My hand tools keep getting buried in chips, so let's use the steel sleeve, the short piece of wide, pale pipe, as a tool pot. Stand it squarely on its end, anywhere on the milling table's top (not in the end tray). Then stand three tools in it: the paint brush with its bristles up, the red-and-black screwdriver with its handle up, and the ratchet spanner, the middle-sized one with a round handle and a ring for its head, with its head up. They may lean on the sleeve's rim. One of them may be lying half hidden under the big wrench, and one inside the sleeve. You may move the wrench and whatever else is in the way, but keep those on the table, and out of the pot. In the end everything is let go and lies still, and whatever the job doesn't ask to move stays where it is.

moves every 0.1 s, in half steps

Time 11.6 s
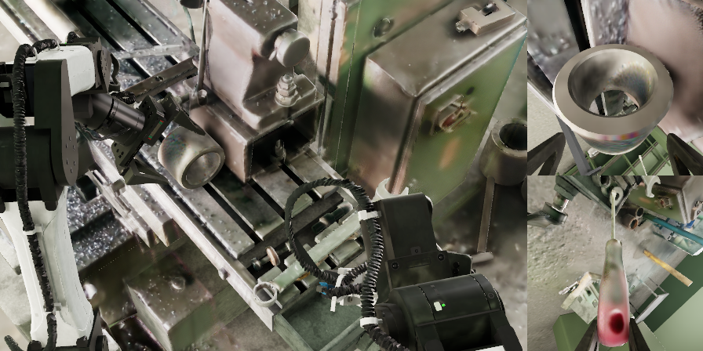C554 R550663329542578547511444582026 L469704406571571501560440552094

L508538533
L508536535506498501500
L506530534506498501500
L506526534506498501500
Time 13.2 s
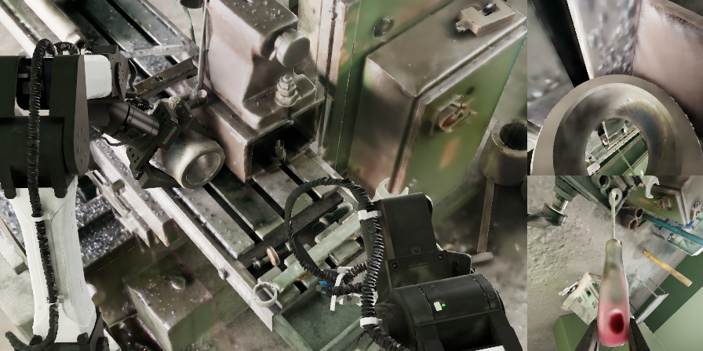C554 R550663329542578547511444582026 L473712411570571501560440553094

L498500514
L497500506
hold
hold
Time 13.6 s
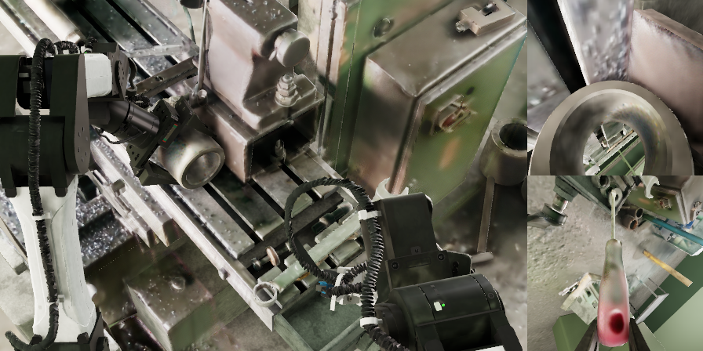C554 R550663329542578547511444582026 L473712412570571502560439552094

L498500500500500502460
L498500500500500502460
L500498500500500500460
L500498500502500500460
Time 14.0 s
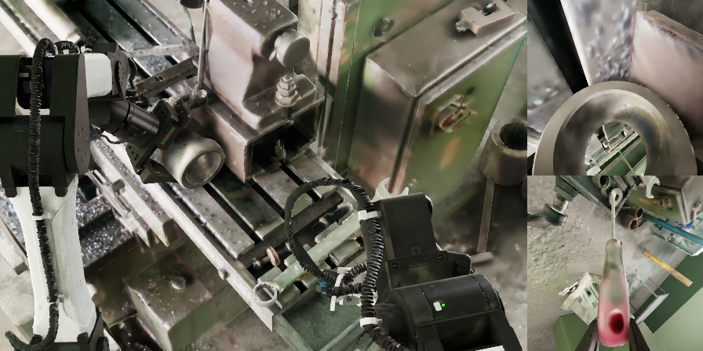C554 R550663329542578547511444582026 L472712412570572502560440552085

L500498502502500500460
L502454502
L502410502
L504368502
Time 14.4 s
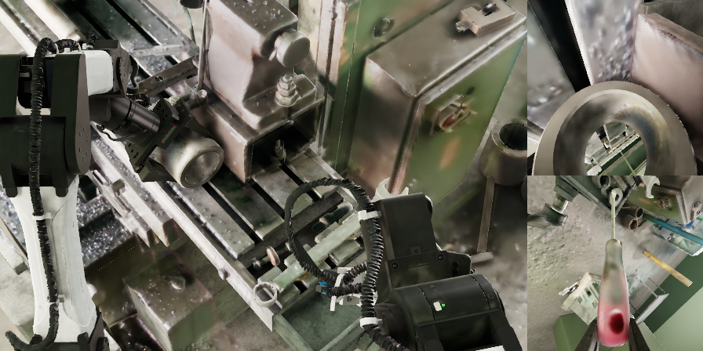C554 R550663329542578547511444582026 L471712412565576501564444553085

L510328499506500497490
L522332500508500485490
L532342498513500474490
L538358494515500470490
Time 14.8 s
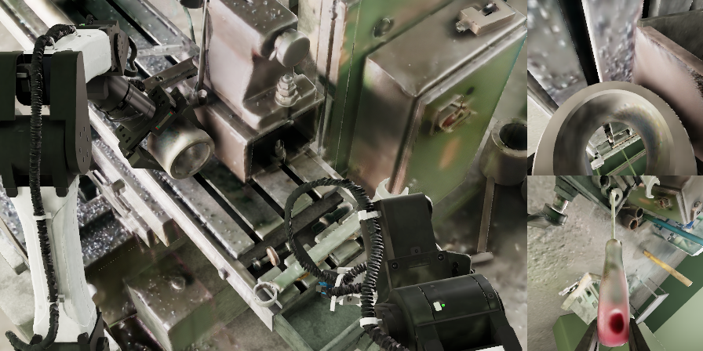C554 R550663329542578547511444582026 L468707413558581497569452555085

L544352479522506483490
L544352483524504483490
L545352487524504479490
L543358489521502473490
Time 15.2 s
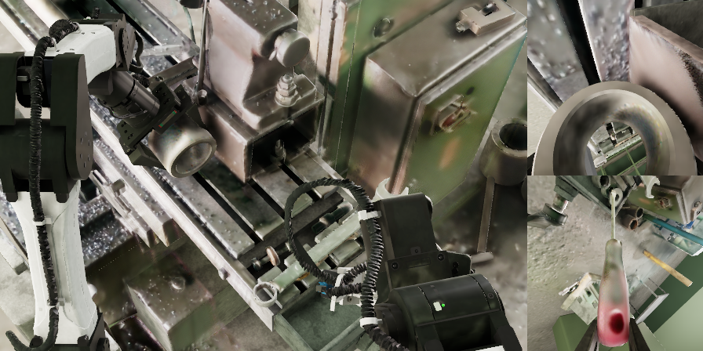C554 R550663329542578547511444582026 L469704412554584498572454552085

L544358477525504485490
L542364479525504485490
L542364481526504481490
L547370471529508487490
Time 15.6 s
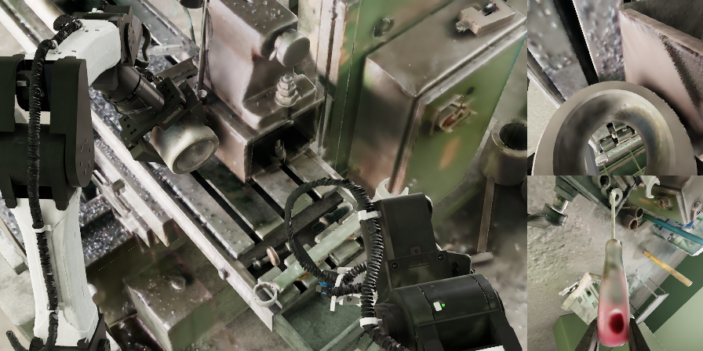C554 R550663329542578547511444582026 L470701411550587499576456549085

L546382459532510498490
L549388450537514510490
L551388454544516513490
L548388464548516515490
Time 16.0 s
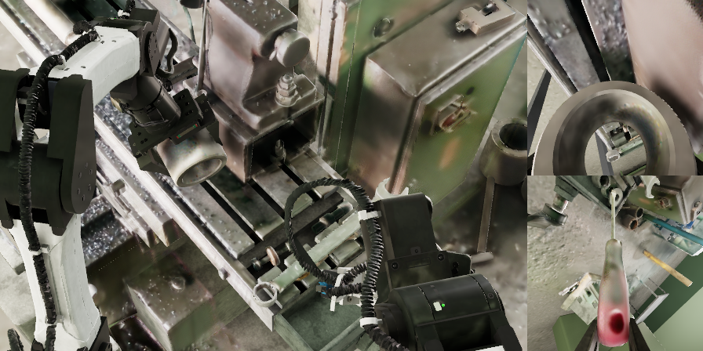C554 R550663329542578547511444582026 L475698401536593499586467539085

L539394473552514516490
L530400485552510518490
L525408493550508517490
L520410502547506511490
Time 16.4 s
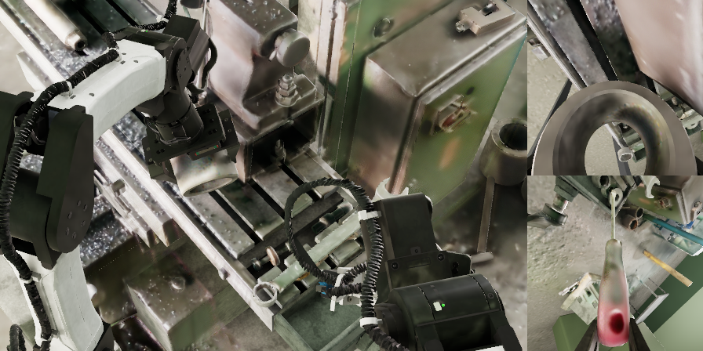C554 R550663329542578547511444582026 L479695393521598505594478526085

L514414515544502501490
L510416517542500499490
L510414519544500499490
L516414518546502501490
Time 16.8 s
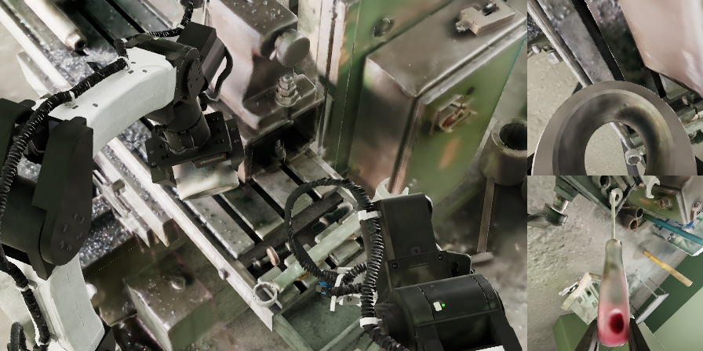C554 R550663329542578547511444582026 L479695391514599508596484523085

L520412514546502501490
L520412516546502501490
L515414523544500497490
L507416529541498491490
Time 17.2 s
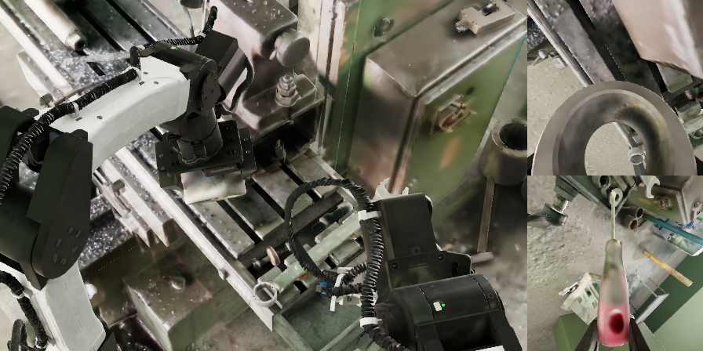C554 R550663329542578547511444582026 L482694388509599511598490517085

L502416534539494490490
L502418534539494490490
L504416534539494488490
L504416534539496488490
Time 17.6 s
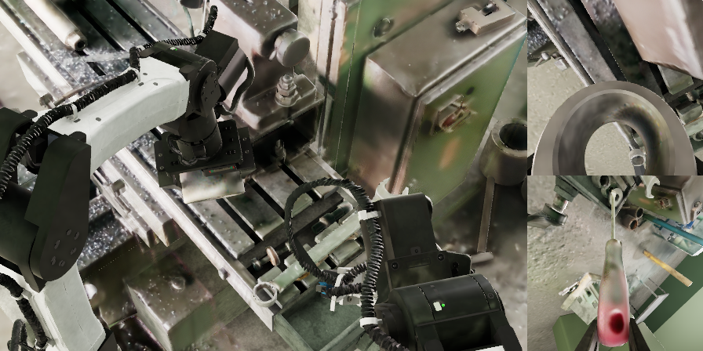C554 R550663329542578547511444582026 L481693389508599514598490518085

L506420532537496486490
L507434527531498488490
L506452521523498491490
L506468517515498494490
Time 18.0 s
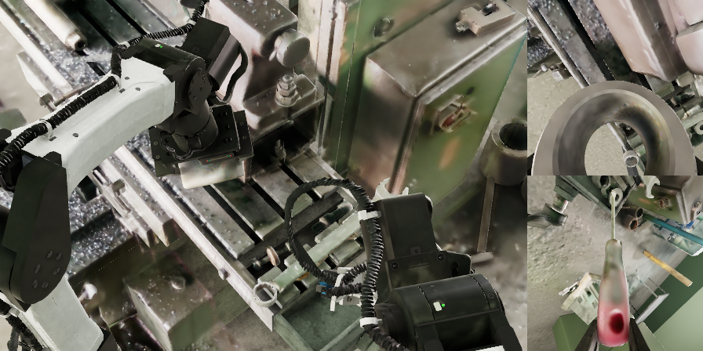C554 R550663329542578547511444582026 L481686391511596525597485518085

L506480513509500495490
L507488511506500495490
L507488511506502495490
L507488509506500497490
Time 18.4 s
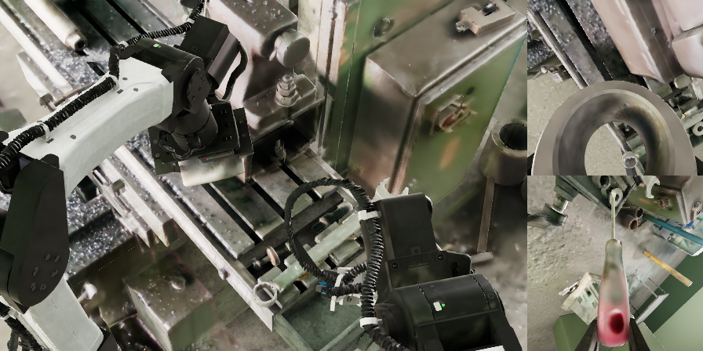C554 R550663329542578547511444582026 L481685391511596526597484518085

L505490509
L505490508
L505490506
L502490504
L502492504
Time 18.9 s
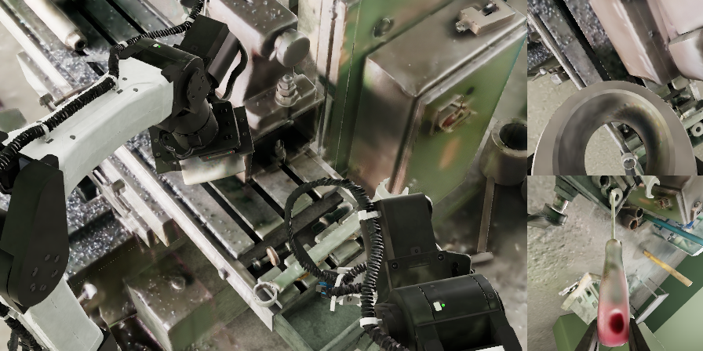C554 R550663329542578547511444582026 L482685392512596527597483518085

L502492504
L502494504
L502494504
L502496504
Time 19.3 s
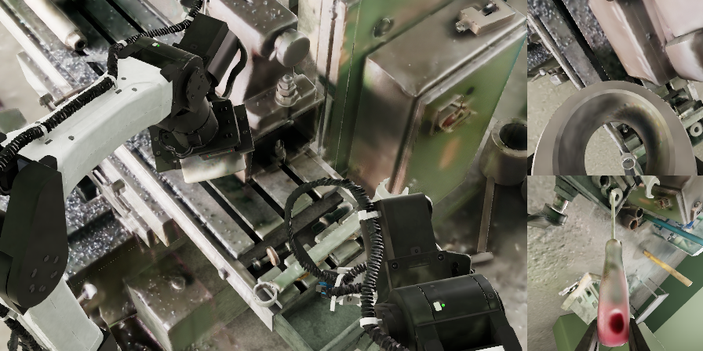C554 R550663329542578547511444582026 L482684392512595528597483518085

hold
hold
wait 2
L504504502509500505490
L509504505517500508490
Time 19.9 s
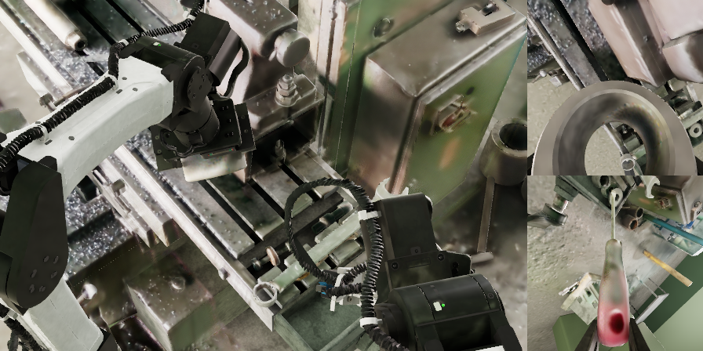C554 R550663329542578547511444582026 L482684392511595530597483517085

L515508508532498515490
L515514508540496518490
L507524507543492523490
L499528512545486525490
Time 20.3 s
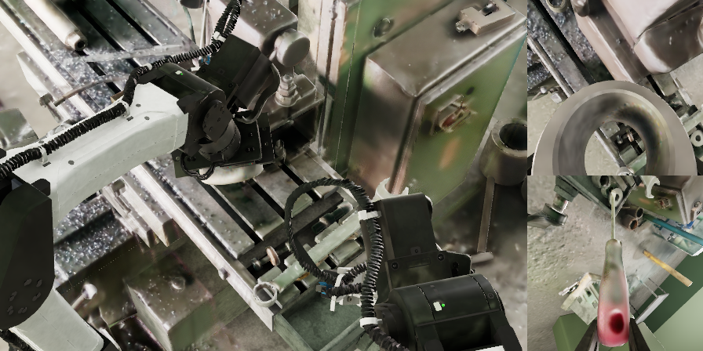C554 R550663329542578547511444582026 L489684391507589545599487510085

L492524521549482527490
L491514527555480526490
L489504531561478525490
L488498534565476525490
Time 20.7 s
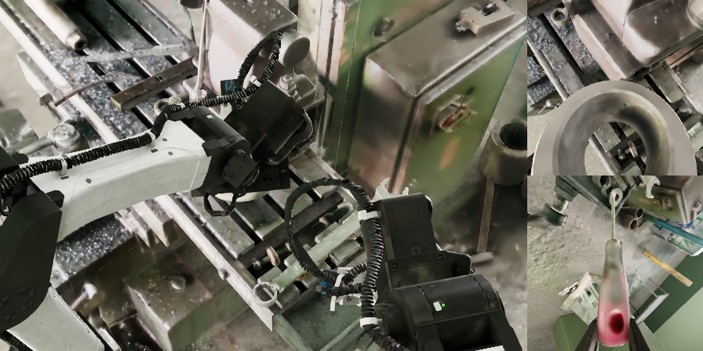C554 R550663329542578547511444582026 L493688389499580560599494509085

L486496534567474525490
L481498532569472524490
L477502533571470524490
L476510533569468524490
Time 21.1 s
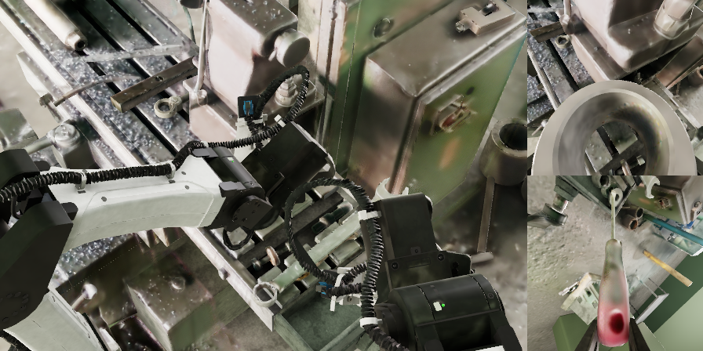C554 R550663329542578547511444582026 L497689389496565576600496509085

L472518533565466523490
L467518532561466521490
L461518529559466520490
L457518525556466518490
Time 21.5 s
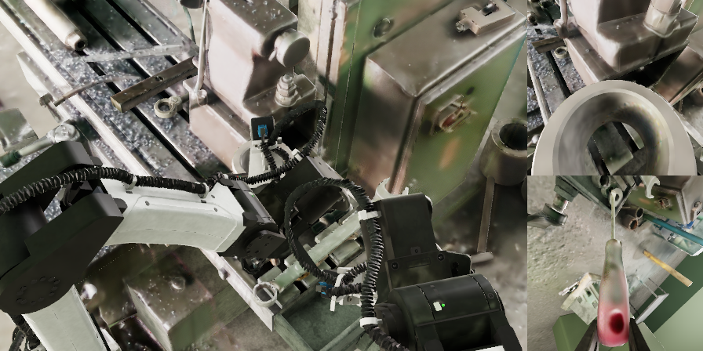C554 R550663329542578547511444582026 L500694391493551585599495511085

L452522521552468518490
L450528518546468519490
L443538516540470520490
L439548517534470520490
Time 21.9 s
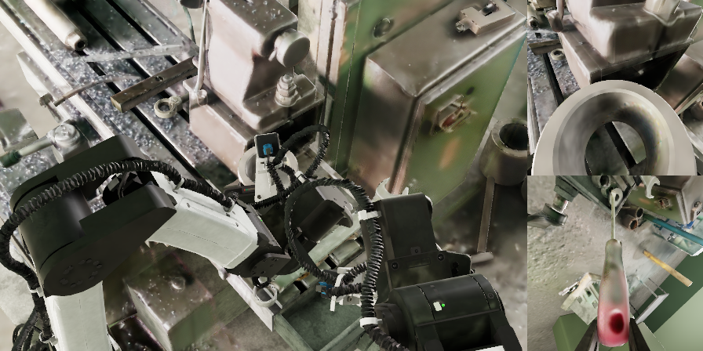C554 R550663329542578547511444582026 L502701393491543590599493513085

L433552514530472519490
L427554512526472519490
L434542507520478518490
L444530504514482517490
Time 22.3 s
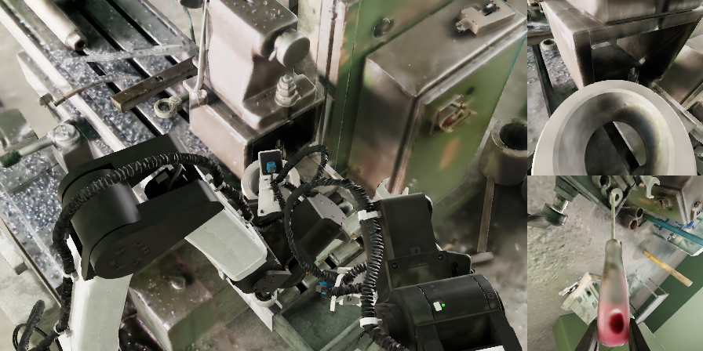C554 R550663329542578547511444582026 L503710394492541591599494512085

L449536498504490516490
L455550491494496519490
L449548492496494521490
L441542493501490524490
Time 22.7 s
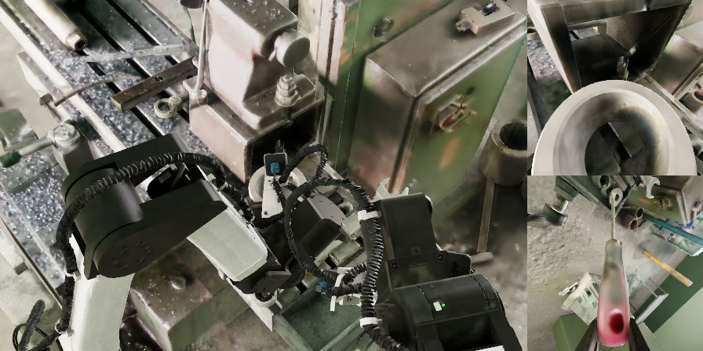C554 R550663329542578547511444582026 L506712393498546589599491507085

L431534498505484526490
L427528498509482527490
L425526498509480527490
L426524500509480527490
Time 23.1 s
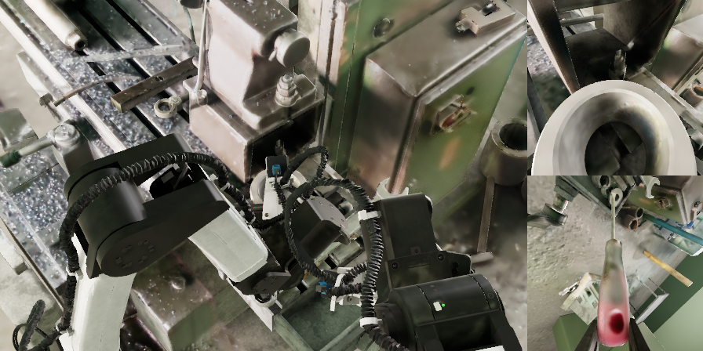C554 R550663329542578547511444582026 L506714393499547588600493505085

L428520500511480525490
L436518499508482521490
L445516496504484520490
L461514494502488514490
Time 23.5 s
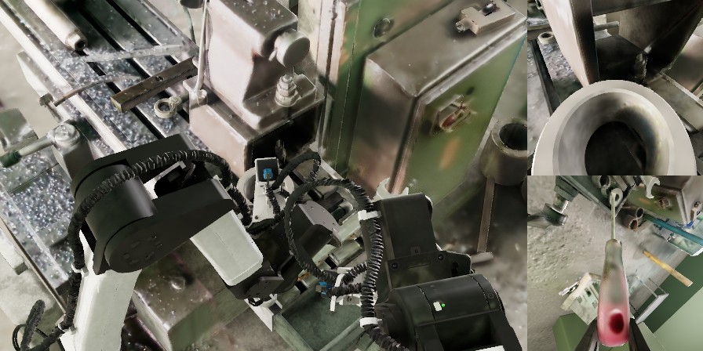C554 R550663329542578547511444582026 L500715394491543590599498511085

L475512493499492508490
L483512492497496508490
L487512491497498508490
L489512493497500508490
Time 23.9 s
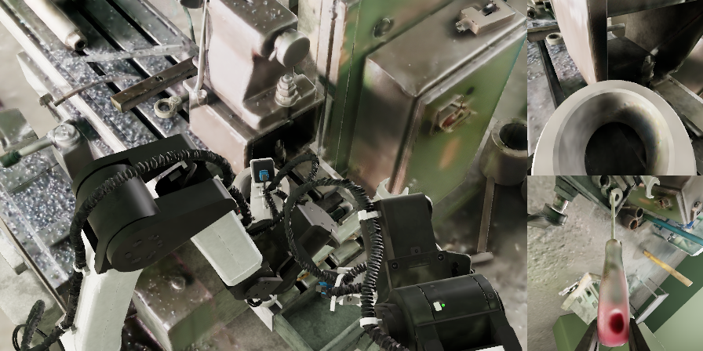C554 R550663329542578547511444582026 L499715394489541590599498513085

L491512493495500509490
L493512493495502509490
L493512493495502507490
L495512492495502507490
L495510492495502507490
L495510494495502507490
L495510494495502507490
L495510494495502507490
L495510494495502507490
L495510494495502507490
L495510494495502507490
L497508494496502504490
L497508494496502504490
L496508496496502504490
L496508496496502504490
L496508496496502504490
L498508496496502504490
L498508496496502504490
L498508496496502504490
L498508496496502504490
L498508496496502504490
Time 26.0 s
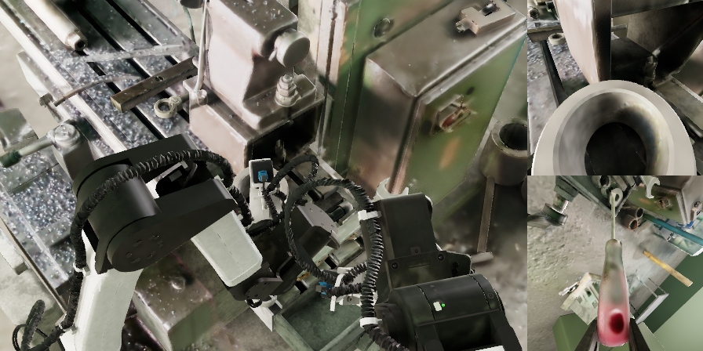C554 R550663329542578547511444582026 L498715394488541590599498514085

L498508496496502504514
L498508496496502504510
L496508496496502504509
L506506499
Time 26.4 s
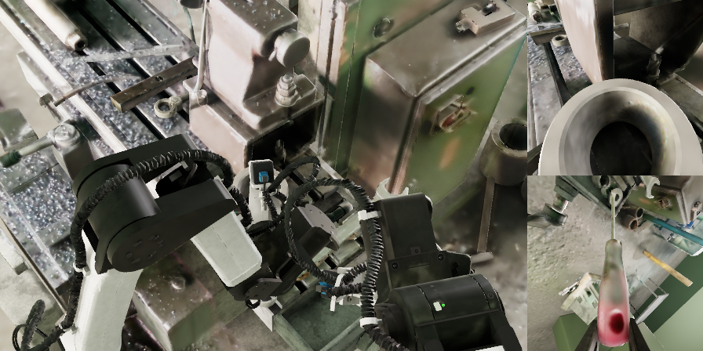C554 R550663329542578547511444582026 L497715393486541590599502514094

L506506499
L506506499
L501490488
L498474478
L490446463496502496500
L489420453496502496500
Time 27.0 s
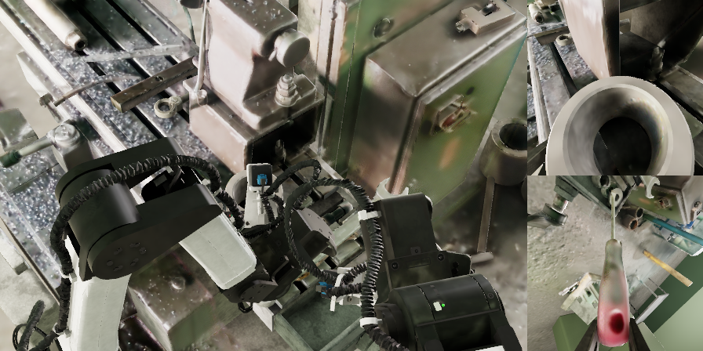C554 R550663329542578547511444582026 L495713389486544589599508511094

L505404455486510500494
L520402460474516503494
L537424472457526511490
L554442480441534517493
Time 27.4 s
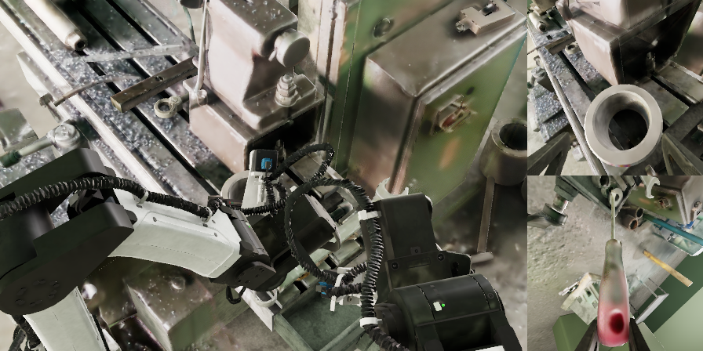C554 R550663329542578547511444582026 L494701384488552584598517504085

L570464482432544520489
L576476481426550520492
L584496481421552517489
L592514478417554515492
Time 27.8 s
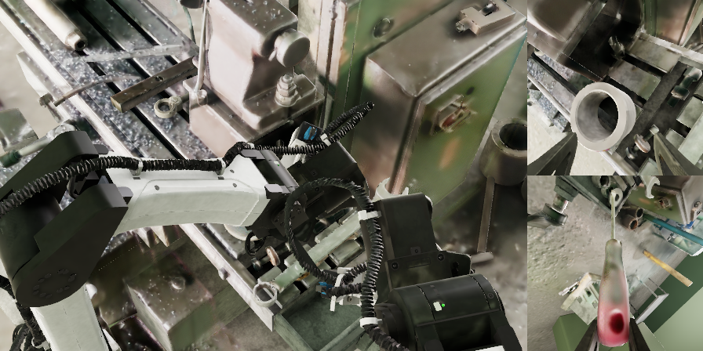C554 R550663329542578547511444582026 L503697382492576565592530476071

L602526475415556510488
L610528476414554502492
L610530478419550495490
L608530478424546490493
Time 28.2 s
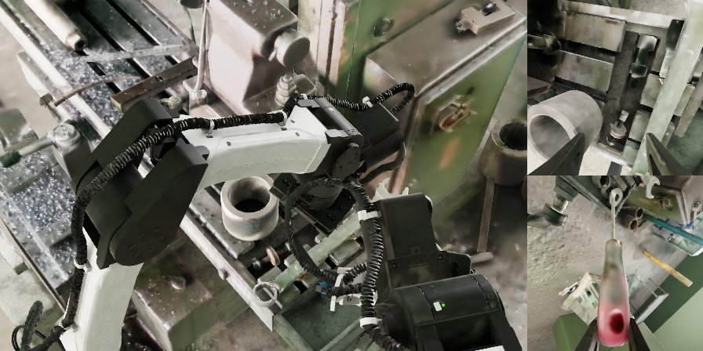C554 R550663329542578547511444582026 L517705382492596525577522440055

L590522476438536487494
L576512477450528485500
L554496482468516483500
L545486491480506480500
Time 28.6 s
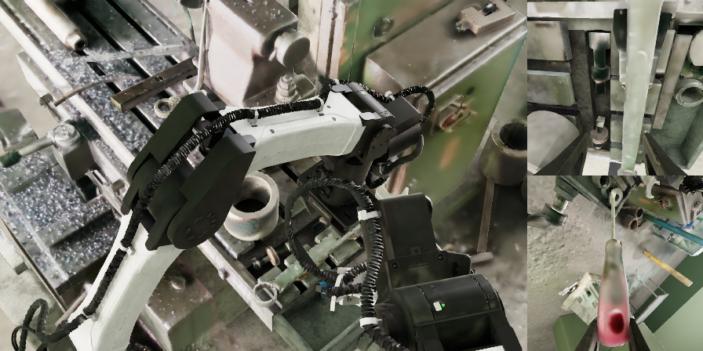C554 R550663329542578547511444582026 L523710379491599505567510426051

L538482498490500479500
L541482506494498479500
L541482509496496478500
L544482511498496478500
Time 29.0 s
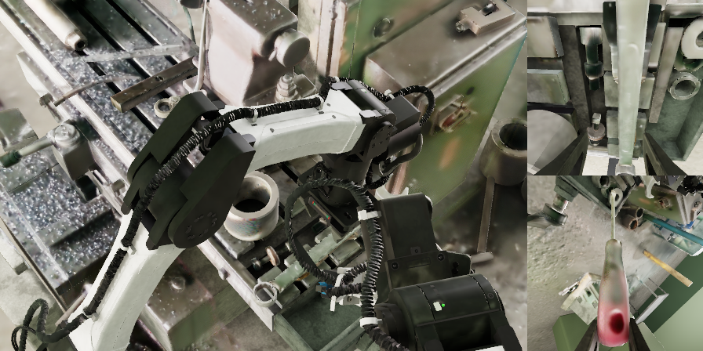C554 R550663329542578547511444582026 L523709378491600501566506425051

L537486510498496482500
L527494505499496488500
L519500504499498492500
L512502503501498494500
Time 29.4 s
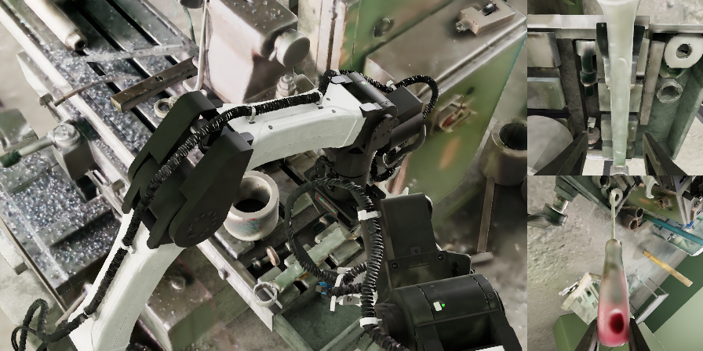C554 R550663329542578547511444582026 L527707378498600499566501425051

L509500505
L507500507
L503500506
hold
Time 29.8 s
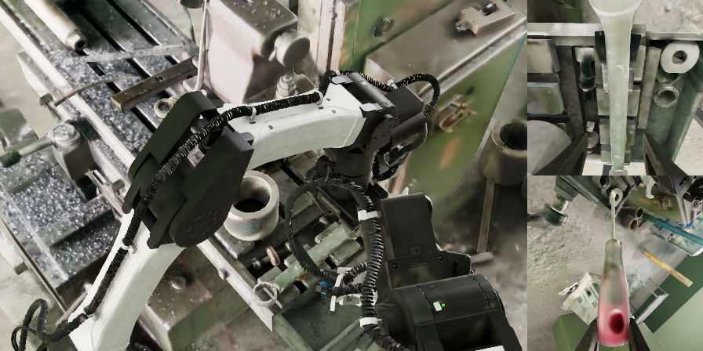C554 R550663329542578547511444582026 L528707379500600500567500425051

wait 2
L496500498
L496500498
L496500498
L496500498
L496500496
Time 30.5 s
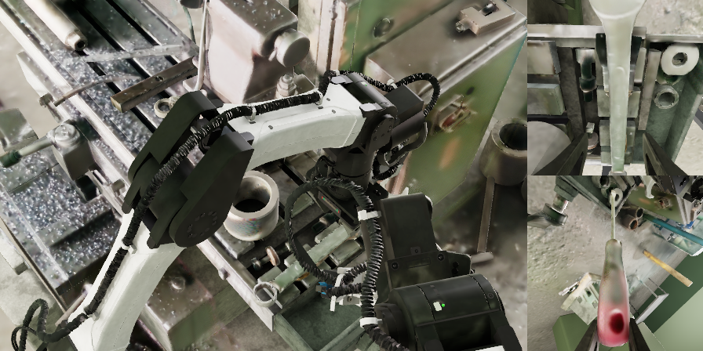C554 R550663329542578547511444582026 L528708379500600500567500426051

L496498498
hold
hold
hold
L498514496507500493500
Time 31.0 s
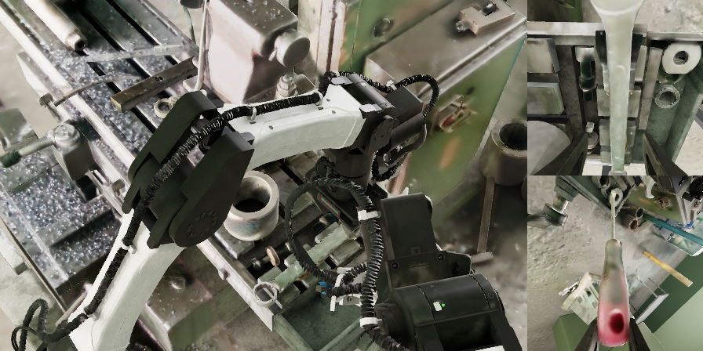C554 R550663329542578547511444582026 L528709379500600500567500426051

L497528492513500487500
L501530492518500480500
L521502508520502478500
L534490520519502476500
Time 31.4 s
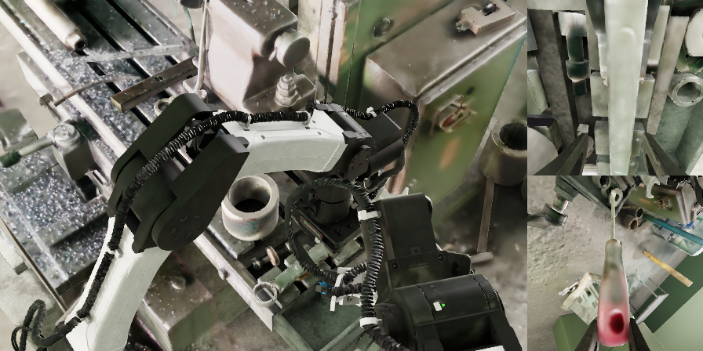C554 R550663329542578547511444582026 L523716375501600501568500426051

L535488524518502480500
L524498515513502487500
L517500510511502491500
L517500508509502491500
